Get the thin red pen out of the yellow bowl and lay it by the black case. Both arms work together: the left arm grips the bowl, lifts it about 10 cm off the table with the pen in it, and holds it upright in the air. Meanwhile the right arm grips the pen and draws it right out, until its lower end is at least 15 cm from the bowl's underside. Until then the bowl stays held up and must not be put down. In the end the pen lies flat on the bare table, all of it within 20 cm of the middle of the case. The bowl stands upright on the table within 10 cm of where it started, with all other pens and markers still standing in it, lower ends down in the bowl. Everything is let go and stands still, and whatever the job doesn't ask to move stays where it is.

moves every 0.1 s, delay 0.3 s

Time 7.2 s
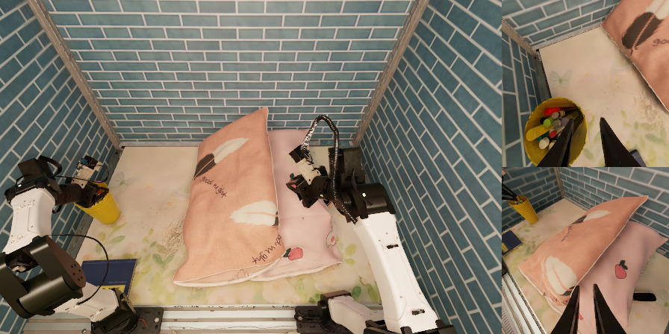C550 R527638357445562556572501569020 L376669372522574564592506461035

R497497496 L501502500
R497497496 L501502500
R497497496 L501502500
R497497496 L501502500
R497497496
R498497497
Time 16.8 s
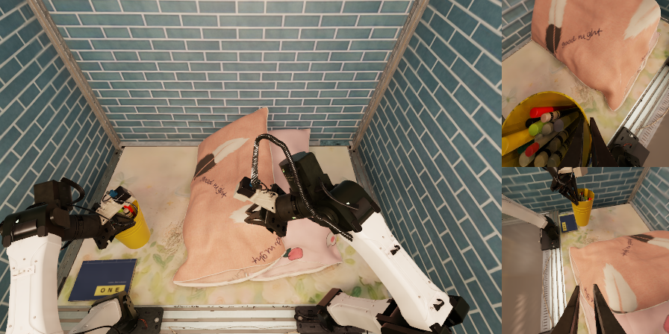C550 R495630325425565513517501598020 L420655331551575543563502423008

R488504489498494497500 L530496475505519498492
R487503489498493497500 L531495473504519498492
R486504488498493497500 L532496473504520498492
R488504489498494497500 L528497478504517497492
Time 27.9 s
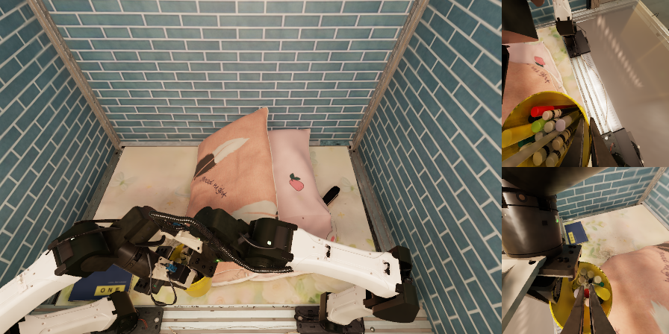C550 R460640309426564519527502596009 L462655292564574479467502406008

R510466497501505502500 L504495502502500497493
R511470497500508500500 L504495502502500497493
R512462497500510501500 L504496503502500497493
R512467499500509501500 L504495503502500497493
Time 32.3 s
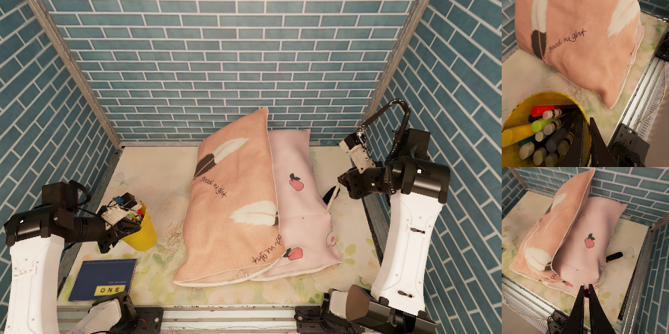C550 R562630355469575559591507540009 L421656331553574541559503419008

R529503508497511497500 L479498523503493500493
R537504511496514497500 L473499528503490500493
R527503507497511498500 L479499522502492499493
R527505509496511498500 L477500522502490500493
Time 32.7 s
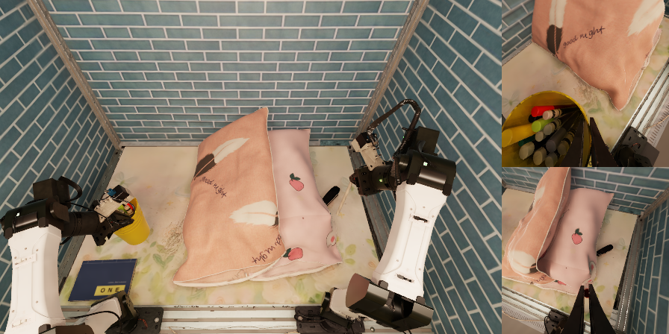C550 R572633358478579558596506529009 L414657337549574547566504425008

R529505510496512497500 L475500523502489500493
R537507513495514497500 L468500527502487500493
R536516516492514498500 L464502530501485501493
R531522517490513498500 L463502531501485502493
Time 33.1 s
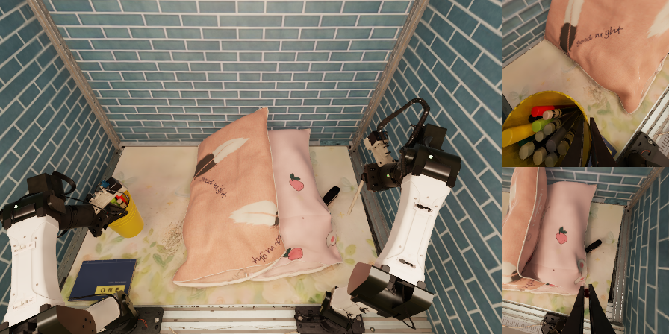C550 R582636362487582555599504516009 L407658344545573551572504431008

R526526517488512498500 L463501531502485502493
R517516511492509499500 L472499523502488502493
R512518511492507499500 L471500522502488502493
R507522512490506500500 L470500523501487503493
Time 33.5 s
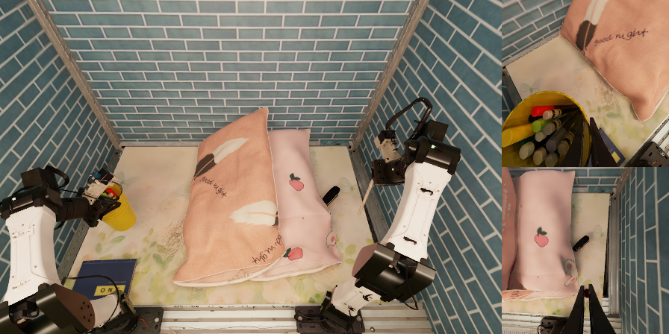C550 R593645367496588547600503502009 L398659353539573556580503441008

R507529516487506500500 L464501527501485503493
R505525514489505501500 L469500523501488503493
R506527511488505501500 L468501523501487503493
R506526510488505501500 L467501524502486503493
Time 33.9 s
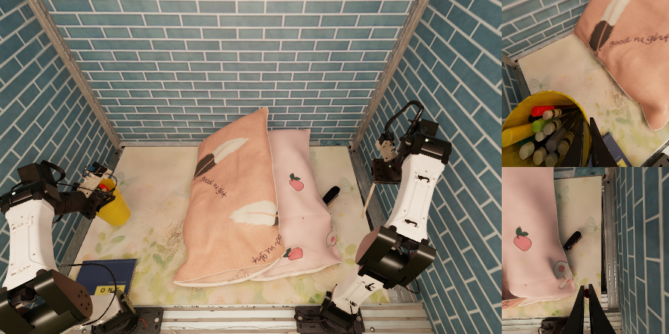C550 R598653372500593537600502495009 L391661359533573560586503449008

R506530513486506501500 L463503528502484503493
R502526508488504501500 L468502523502486504493
R500529504486505502500 L471507520502485504493
R500526501487505502500 L475510517502485504493
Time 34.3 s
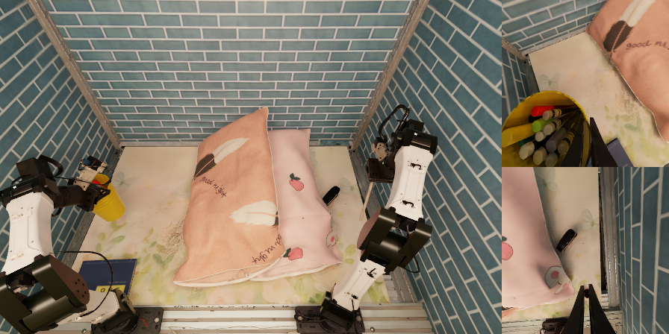C550 R601664378502597526599501489009 L384663366527574562591502458008

R500526502487504502500 L477514516502486504493
R499525500487504503500 L481519514500487503493
R497520498489503503500 L483519512500488503493
R496514495490502502500 L487516510500490503493
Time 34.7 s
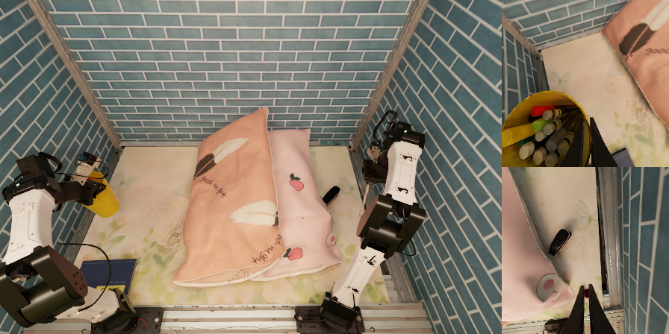C550 R603674382502599515599500484009 L378665371518573566595505469008

R494510493492501502500 L489514508501492503493
R493508493492501502500 L490512506501493503493
R493508492493501503500 L491512505501493503493
R493509492492501503500 L492511505501494503493
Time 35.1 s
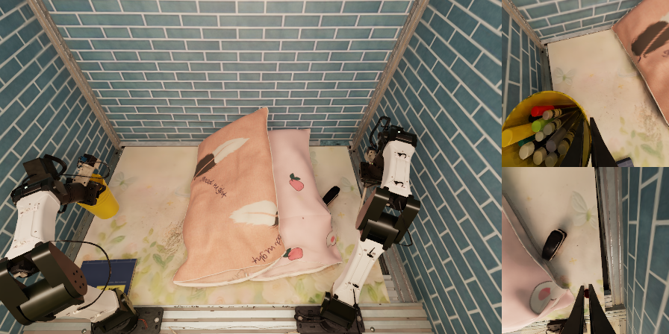C550 R604681383501600508598500482009 L376670373513574566597504476008

R494509492493501503500 L493510505501494504493
R493510492492500503500 L493509505501494504493
R493507492493500503500 L493507504501495504493
R493505492494500503500 L492504503501495504493
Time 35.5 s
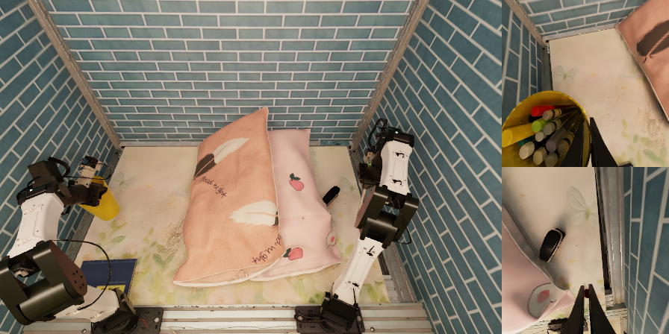C550 R604683383501600505598500480009 L375673373512574566598503479008

R493501492495499503500 L492502503501496504493
R493500492495499502500 L493502502501496504493
R493500492495499502500 L494502502501497504493
R493500492495499502500 L494502502501497504493
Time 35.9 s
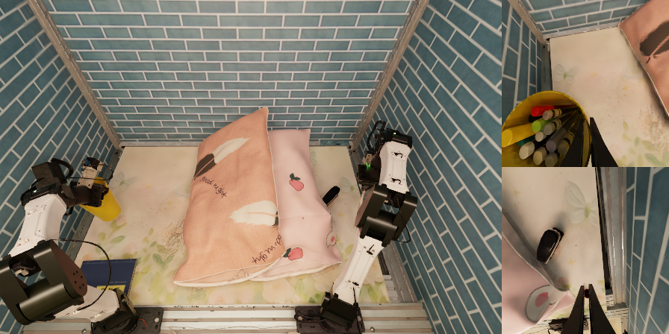C550 R604685383501600503598500479009 L375674374510574567598504481008

R493500492495499503500 L494502501501497503493
R492500492495499503500 L494502501501497503493
R493500493496499503500 L494502501501497503493
R494499495497499502500 L494502501501497503493
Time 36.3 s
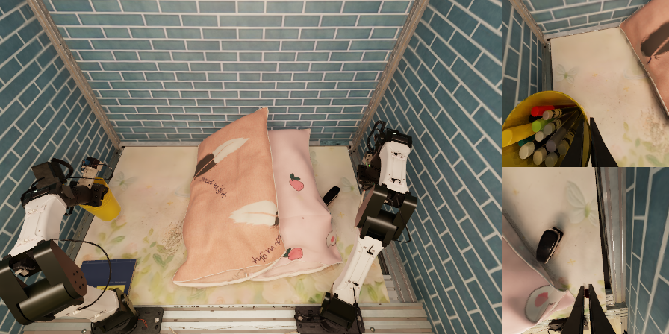C550 R604685383501600503598500480009 L375674374510574567598504482008

R495499495497500502500 L494501501501497504493
R495499495497500502500 L494502501501497504493
R495499495497500502500 L494501501501497504493
R495499495497499502500 L494502501501497503493
R495499495497499502500 L494501501501497503493
R495500496498499502500 L494501501501497504493
R496500496 L494501501501497504493
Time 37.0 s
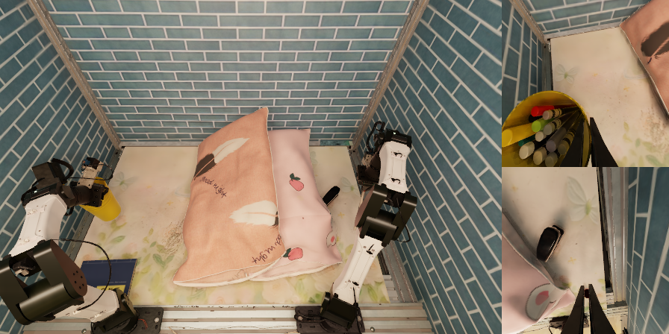C550 R603685382500600501598500480009 L375674374510574567598504482008

R496500497 L494501501501497504493
R497500496 L494501501501497504493
R497500497 L494501501501497504493
R497500496 L495500501501498503493
R497500496 L496497501
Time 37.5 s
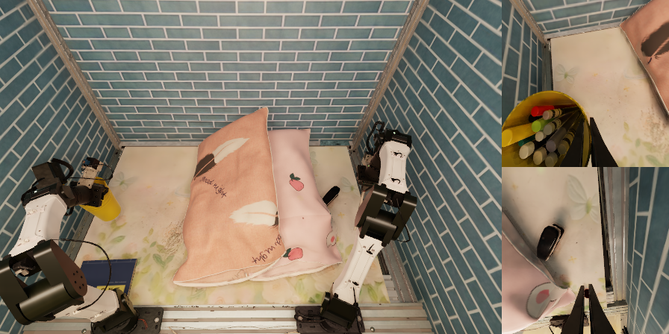C550 R603685382500600501598500480009 L375675374509574567598504482008

R497500496 L497496501
R497500497 L498496501
R497500497 L499497501
R497500497 L499497500
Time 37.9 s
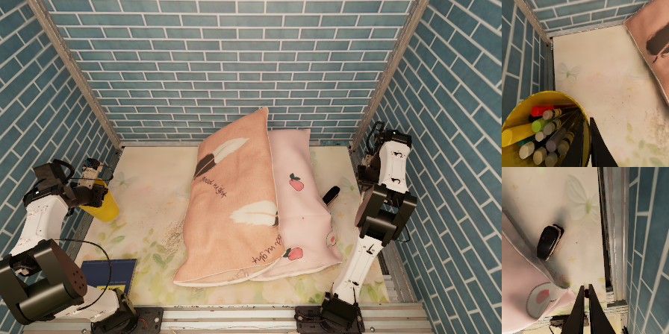C550 R603685382500600501598500480009 L374675374507574567598506483008

R497500497 L499497500
R497500498 L499497500
R497500498 L499497500
R497512500 L499500500
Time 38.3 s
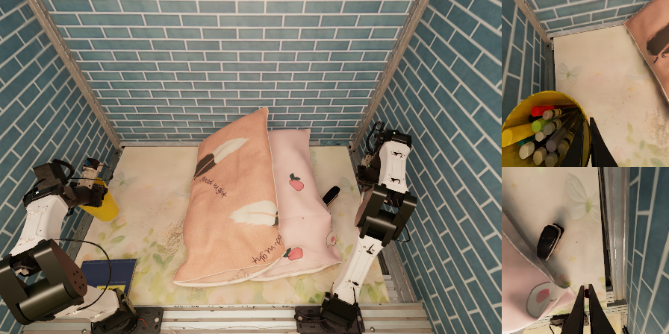C550 R603685382500600500598500480009 L374675374507574567598506484008

R497524502 L499503500
R499535508 L499507500
R501538515 L499510500
R503537521 L499510501
R503537520 L498509501
R502537516 L498507502
R502539514 L498506502
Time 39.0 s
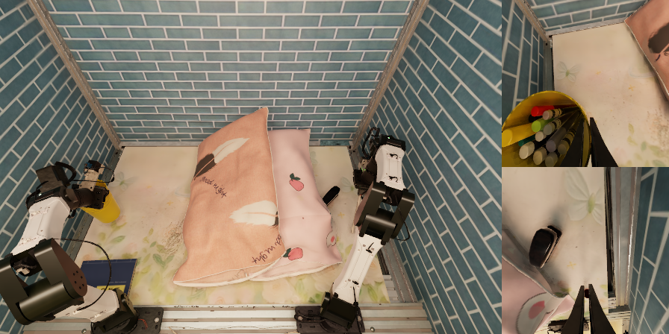C550 R603695384499600499598500480009 L374679374507574567598506484008

R502539510 L498505502
R501537508 L498505502
R500532506 L499506501
R500528505 L499507500
